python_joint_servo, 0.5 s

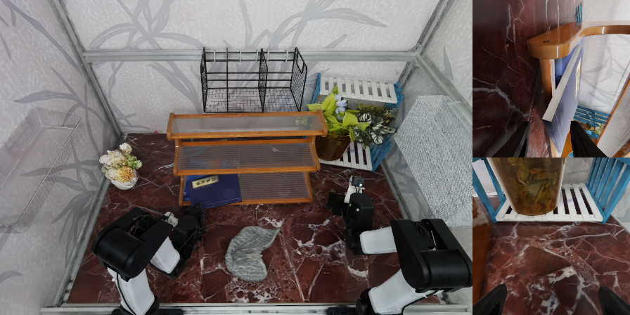R joints 2 92 20 48 13 5, 378 -333 72, 89 -20 -41, -22 -98 1, 92. L joints -28 102 13 65 -19 -98, 334 183 39, 91 -13 -39, 39 -6 92, 44. Camera -125 52 885, 64 0 -77, 0 -100 0
right.servo_j([0.027, 1.605, 0.341, 0.829, 0.223, 0.084])
right.gripper.move(0.092)
left.servo_j([-0.490, 1.780, 0.221, 1.135, -0.324, -1.713])
left.gripper.move(0.044)

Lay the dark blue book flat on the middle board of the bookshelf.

left.servo_j([-0.494, 1.780, 0.218, 1.142, -0.337, -1.715])
left.gripper.move(0.045)
